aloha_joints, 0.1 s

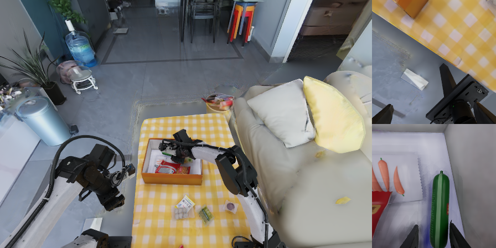R joints 37 132 94 -18 -9 -42, 434 51 24, 35 47 -81, 93 -22 28, 33. L joints -15 62 63 -84 6 35, 161 250 184, 11 -13 -99, -76 -65 0, 91. Camera -104 -21 859, 68 0 -73, 0 -100 0
[-0.269, 1.080, 1.102, -1.461, 0.101, 0.602, 1.00, 0.644, 2.302, 1.646, -0.316, -0.155, -0.733, 0.36]

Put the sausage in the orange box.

[-0.269, 1.080, 1.102, -1.461, 0.101, 0.602, 1.00, 0.624, 2.143, 1.636, -0.449, -0.189, -0.796, 0.41]
